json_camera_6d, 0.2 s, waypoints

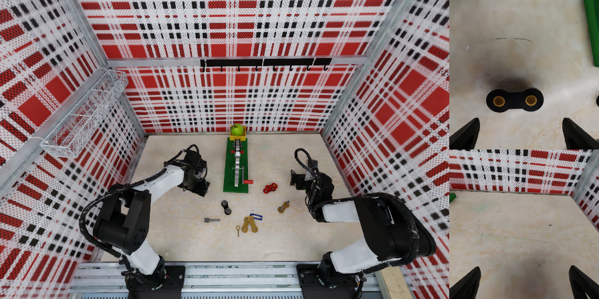R 371 105 826, 8 -50 86, 100 -1 -10, 93. L -128 182 820, 13 46 88, 92 28 -28, 88. Camera 806, -1 -64 -77
{"right": {"position": [0.371, 0.105, 0.826], "rotation": [-0.059, -0.865, -0.498, 0.995, -0.012, -0.098], "gripper": 0.093}, "left": {"position": [-0.128, 0.182, 0.820], "rotation": [0.376, -0.844, 0.382, 0.917, 0.282, -0.280], "gripper": 0.088}}

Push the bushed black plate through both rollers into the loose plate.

{"right": {"position": [0.371, 0.105, 0.826], "rotation": [-0.059, -0.865, -0.498, 0.995, -0.012, -0.098], "gripper": 0.093}, "left": {"position": [-0.129, 0.174, 0.822], "rotation": [0.362, -0.857, 0.366, 0.925, 0.282, -0.254], "gripper": 0.088}}
